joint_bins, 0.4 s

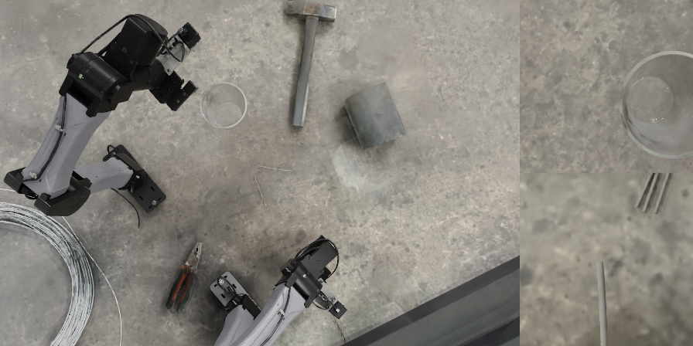R joints 2 73 42 -56 29 85, 195 -299 78, 5 -47 -88, -99 -11 0, 2. L joints 11 77 98 -84 5 10, 274 273 313, 45 1 -89, 0 -100 0, 92. Camera 241 -27 1134, 3 4 -100, 76 -65 0

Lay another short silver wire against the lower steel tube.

79 131 123 145 125 106 0 128 128 128 128 128 128 255
